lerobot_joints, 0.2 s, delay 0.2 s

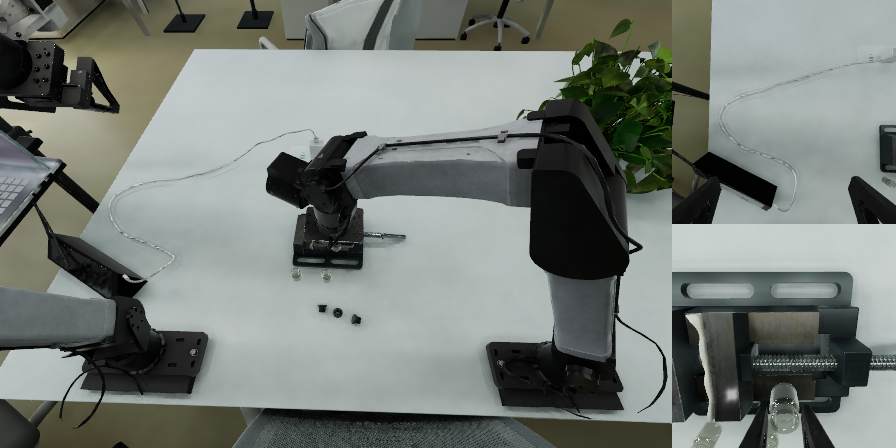R joints 64 123 97 -60 11 65, 216 22 59, 20 -1 -98, -3 -100 1, 26. L joints 12 77 98 -83 5 11, 280 395 318, 48 1 -87, 0 -100 -1, 95. Camera -83 5 563, 56 3 -83, 3 -100 -1
{"right_j1.pos": 64.1, "right_j2.pos": 122.7, "right_j3.pos": 96.9, "right_j4.pos": -59.6, "right_j5.pos": 11.1, "right_j6.pos": 64.9, "right_grip.pos": 27, "left_j1.pos": 12.3, "left_j2.pos": 76.7, "left_j3.pos": 98.3, "left_j4.pos": -82.9, "left_j5.pos": 5.5, "left_j6.pos": 11.4, "left_grip.pos": 100}

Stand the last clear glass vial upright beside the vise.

{"right_j1.pos": 64.1, "right_j2.pos": 121.6, "right_j3.pos": 97.7, "right_j4.pos": -61.8, "right_j5.pos": 10.9, "right_j6.pos": 64.9, "right_grip.pos": 6, "left_j1.pos": 12.3, "left_j2.pos": 76.7, "left_j3.pos": 98.3, "left_j4.pos": -82.9, "left_j5.pos": 5.5, "left_j6.pos": 11.4, "left_grip.pos": 100}
